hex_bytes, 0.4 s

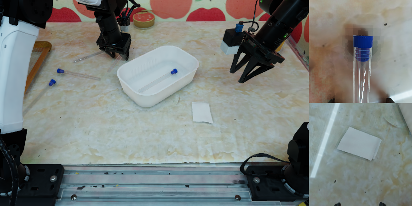R 217 358 433, -44 88 -14, -30 0 95, 38. L -125 469 665, 10 96 25, 94 -1 -33, 50. Camera 483, 0 74 68, 100 0 0

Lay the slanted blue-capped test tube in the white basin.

8008008008008008009967FE7FB7FF7F881280CE90
